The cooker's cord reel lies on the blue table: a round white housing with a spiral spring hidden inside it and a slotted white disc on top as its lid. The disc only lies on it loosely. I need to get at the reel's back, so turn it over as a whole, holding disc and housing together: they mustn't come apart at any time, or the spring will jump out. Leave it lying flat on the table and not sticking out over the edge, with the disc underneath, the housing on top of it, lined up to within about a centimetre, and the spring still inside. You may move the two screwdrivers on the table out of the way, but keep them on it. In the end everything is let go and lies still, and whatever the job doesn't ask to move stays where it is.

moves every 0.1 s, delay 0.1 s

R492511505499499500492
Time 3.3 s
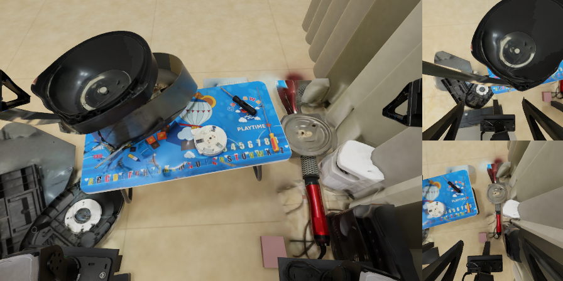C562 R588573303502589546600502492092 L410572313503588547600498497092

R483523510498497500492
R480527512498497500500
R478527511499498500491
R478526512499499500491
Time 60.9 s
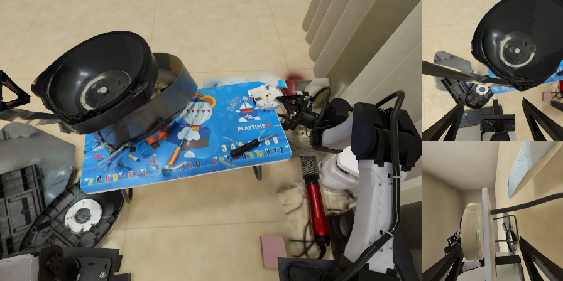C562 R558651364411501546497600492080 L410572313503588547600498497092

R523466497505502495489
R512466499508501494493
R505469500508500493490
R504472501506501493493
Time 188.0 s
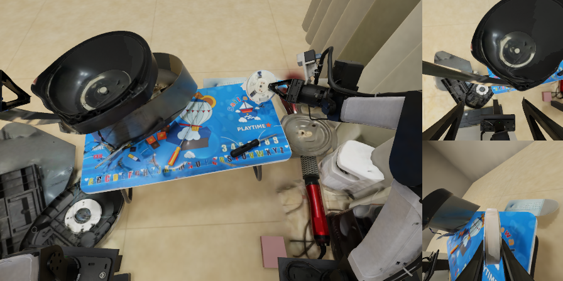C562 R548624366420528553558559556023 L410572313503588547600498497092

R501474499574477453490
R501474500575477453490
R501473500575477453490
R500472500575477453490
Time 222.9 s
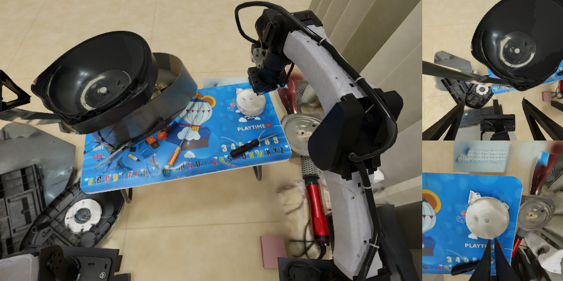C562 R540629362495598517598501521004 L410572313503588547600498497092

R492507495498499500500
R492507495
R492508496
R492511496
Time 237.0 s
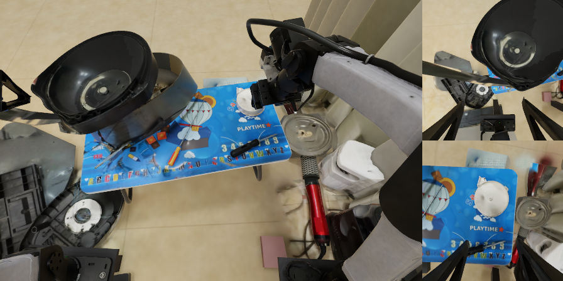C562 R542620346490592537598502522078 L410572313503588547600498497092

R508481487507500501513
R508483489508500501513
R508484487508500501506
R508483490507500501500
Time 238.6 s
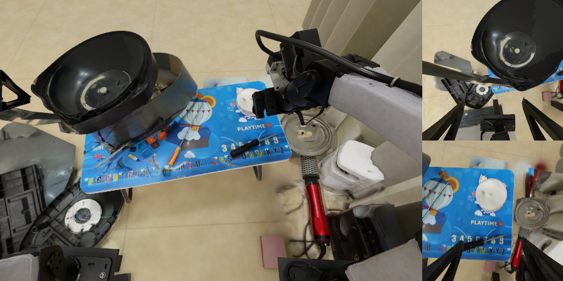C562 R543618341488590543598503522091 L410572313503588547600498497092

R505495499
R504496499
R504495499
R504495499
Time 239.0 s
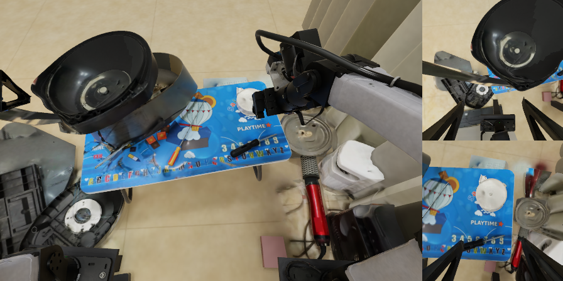C562 R543618341488590543598503522091 L410572313503588547600498497092

R505495499
R504495499
R504495499
R504495499
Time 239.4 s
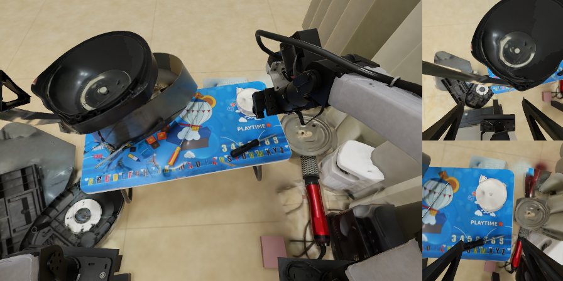C562 R543618341488590543598503522091 L410572313503588547600498497092

R505495499
R505496499
R503495499
R503495498
R503495499
R503495499
R503495499
done
